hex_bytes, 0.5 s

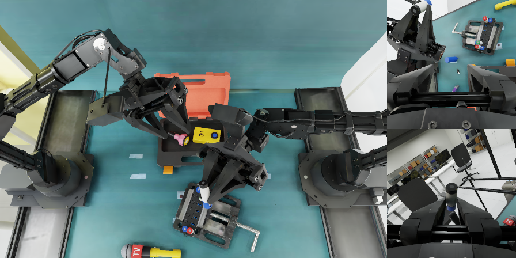R 20 479 81, -61 -3 -79, -68 52 51, 15. L -48 468 213, 50 73 -46, -80 60 8, 60. Camera 873, -2 91 42, 100 2 0

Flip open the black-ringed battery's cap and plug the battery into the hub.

829A7D61D81973EA25FFF7547DC7658E58AFA4A32C
